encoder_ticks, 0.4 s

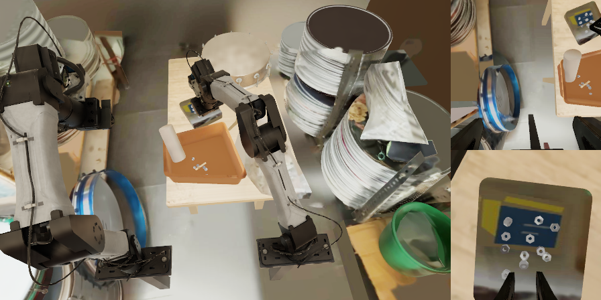R joints 24 139 119 -44 -2 -4, 520 14 47, 38 21 -90, 49 -87 0, 23. L joints 13 77 98 -83 6 11, 277 274 306, 47 -1 -88, 1 -100 2, 92. Camera -174 -29 833, 54 -3 -84, -7 -100 -1
2325,3630,3399,1545,2022,1997,23,2192,2929,3161,1098,2122,2171,92

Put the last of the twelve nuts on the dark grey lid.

2321,3632,3412,1539,2019,1992,24,2192,2929,3161,1098,2122,2171,92
